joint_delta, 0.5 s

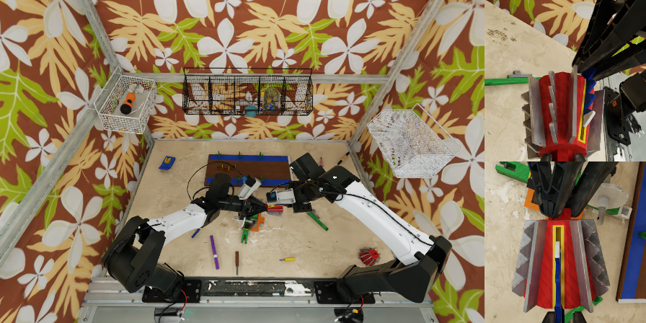R joints 36 81 82 -68 -8 -61, 242 -95 213, 21 33 -92, 96 12 26, 12. L joints -33 84 43 15 53 -8, 240 -15 182, 0 -96 -26, -87 -13 48, 16. Camera -109 64 874, 63 0 -78, 0 -100 1

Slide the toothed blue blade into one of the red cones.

R490485497487502490499 L500500500502500500484
